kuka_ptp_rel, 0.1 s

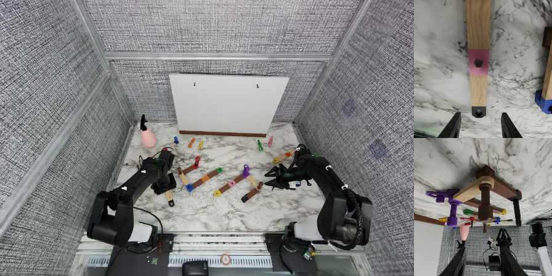R joints -12 81 54 -63 -45 90, 245 -232 125, 14 69 -71, -98 20 0, 40. L joints -13 81 51 -58 1 -38, 219 254 66, 2 -1 -100, 41 -91 2, 45. Camera -124 59 886, 64 0 -77, 0 -100 0

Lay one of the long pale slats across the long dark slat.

L: PTP_REL {A1 0.00, A2 0.56, A3 -0.81, A4 1.28, A5 -0.01, A6 -0.01}
L: GRIP(44.3)
